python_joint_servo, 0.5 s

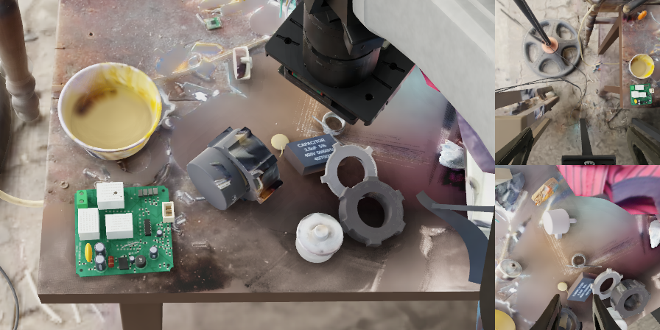R joints 16 108 82 -56 11 55, 376 -160 80, 18 -15 -97, -64 -77 0, 33. L joints 12 77 98 -84 6 10, 275 269 305, 46 -1 -89, 0 -100 1, 93. Camera 1 -12 712, 44 -10 -89, -4 -99 9
right.servo_j([0.271, 1.889, 1.437, -0.985, 0.186, 0.953])
right.gripper.move(0.033)
left.servo_j([0.205, 1.347, 1.719, -1.474, 0.098, 0.181])
left.gripper.move(0.093)

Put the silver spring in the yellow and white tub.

right.servo_j([0.272, 1.912, 1.422, -0.967, 0.201, 0.964])
right.gripper.move(0.032)
